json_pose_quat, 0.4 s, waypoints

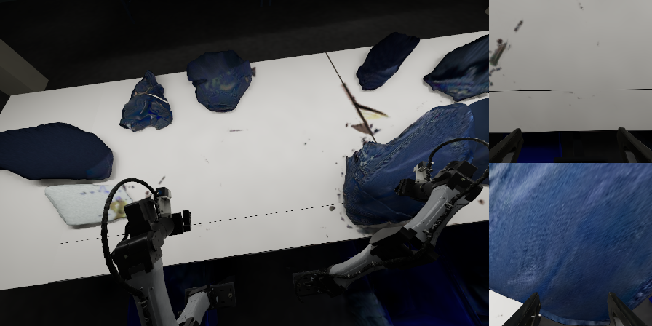R 275 -612 194, 21 -16 -96, -50 -87 3, 64. L 281 271 310, 46 -1 -89, 0 -100 1, 93. Camera 119 14 967, 45 -1 -89, -13 -99 -6
{"right": {"position": [0.275, -0.612, 0.194], "rotation": [0.051, 0.958, -0.255, 0.124], "gripper": 0.064}, "left": {"position": [0.281, 0.271, 0.310], "rotation": [0.005, 0.971, 0.001, 0.238], "gripper": 0.093}}

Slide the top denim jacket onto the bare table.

{"right": {"position": [0.283, -0.616, 0.191], "rotation": [0.003, 0.962, -0.207, 0.181], "gripper": 0.065}}
